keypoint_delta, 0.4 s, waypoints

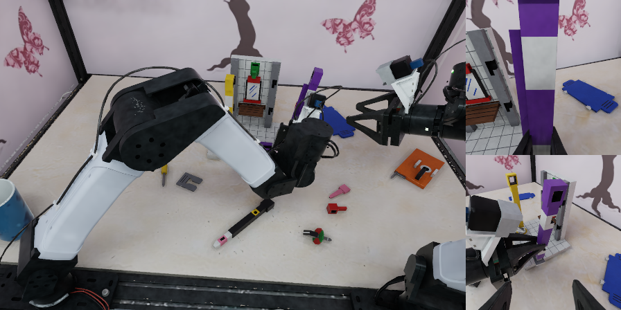R 266 350 497, -76 31 56, 59 0 80, 58. L 169 418 557, 19 8 98, 97 14 -19, 18. Camera 543, 2 69 72, 100 -3 0

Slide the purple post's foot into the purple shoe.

R500499500497501497503501504 L493522504475476507508486498
